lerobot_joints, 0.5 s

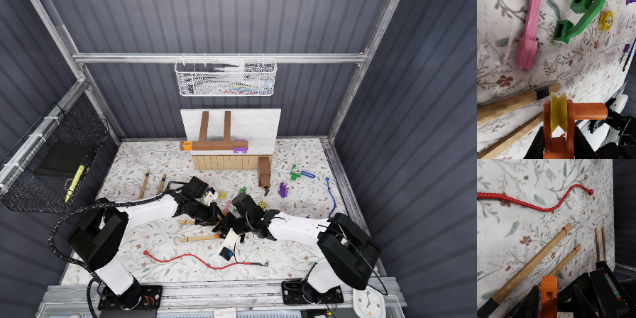R joints 47 85 39 -2 -29 -103, 186 14 89, 5 76 -65, 31 61 73, 31. L joints -37 99 55 -20 33 -43, 240 6 65, -4 -66 -75, -2 -75 66, 25. Camera -131 -53 891, 64 -2 -77, -2 -100 0
{"right_j1.pos": 47.1, "right_j2.pos": 84.8, "right_j3.pos": 39.0, "right_j4.pos": -2.5, "right_j5.pos": -28.7, "right_j6.pos": -102.7, "right_grip.pos": 34, "left_j1.pos": -37.0, "left_j2.pos": 98.7, "left_j3.pos": 55.1, "left_j4.pos": -20.5, "left_j5.pos": 33.4, "left_j6.pos": -42.9, "left_grip.pos": 27}

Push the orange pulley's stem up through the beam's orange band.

{"right_j1.pos": 42.0, "right_j2.pos": 76.9, "right_j3.pos": 39.0, "right_j4.pos": -13.8, "right_j5.pos": -32.3, "right_j6.pos": -107.1, "right_grip.pos": 34, "left_j1.pos": -37.0, "left_j2.pos": 98.7, "left_j3.pos": 55.2, "left_j4.pos": -19.9, "left_j5.pos": 33.5, "left_j6.pos": -43.0, "left_grip.pos": 0}
